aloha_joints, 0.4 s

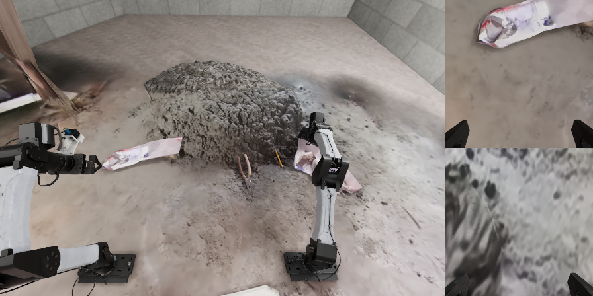R joints -12 154 144 -50 16 22, 607 -576 60, 43 -38 -82, -63 -77 2, 95. L joints 14 76 94 -81 6 11, 275 450 297, 46 1 -89, 2 -100 0, 95. Camera -94 -36 872, 62 -2 -79, -1 -100 1
[0.247, 1.321, 1.639, -1.420, 0.106, 0.198, 1.00, -0.209, 2.680, 2.519, -0.866, 0.286, 0.389, 1.00]

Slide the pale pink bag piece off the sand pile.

[0.247, 1.321, 1.639, -1.420, 0.106, 0.198, 1.00, -0.208, 2.608, 2.472, -1.061, 0.142, 0.326, 1.00]
